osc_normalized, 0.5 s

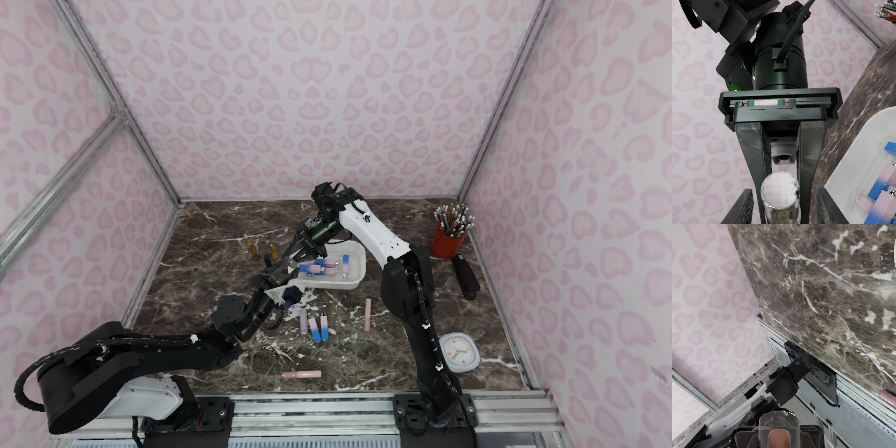R 328 61 211, -37 78 -50, -27 -60 -75, 23. L 289 53 230, 84 -53 9, -28 -58 -77, 40. Camera -115 -56 885, 64 -1 -77, -1 -100 1

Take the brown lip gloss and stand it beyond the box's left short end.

[-0.001, 0.001, -0.010, -0.007, 0.005, 0.003, 1.00, 0.001, 0.003, -0.001, 0.000, 0.000, 0.000, 0.17]
